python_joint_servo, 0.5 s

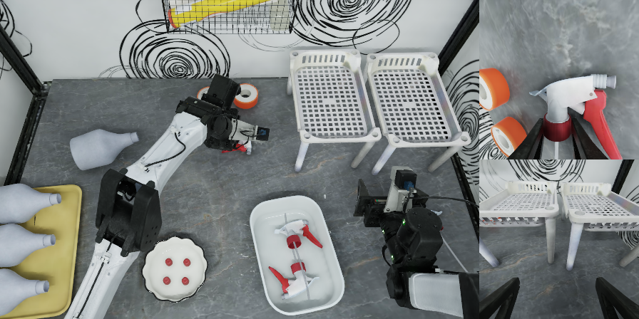R joints -3 87 12 59 -1 -1, 361 -320 108, 96 -2 -28, -2 -100 1, 90. L joints -28 158 145 -49 2 75, 554 11 26, 41 -23 -88, -88 16 -45, 31. Camera 6 1 845, 50 -1 -87, -2 -100 0
right.servo_j([-0.057, 1.524, 0.205, 1.035, -0.019, -0.026])
right.gripper.move(0.090)
left.servo_j([-0.480, 2.761, 2.529, -0.860, 0.035, 1.316])
left.gripper.move(0.031)

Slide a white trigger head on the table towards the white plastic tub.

left.servo_j([-0.482, 2.731, 2.476, -0.831, 0.033, 1.313])
left.gripper.move(0.023)
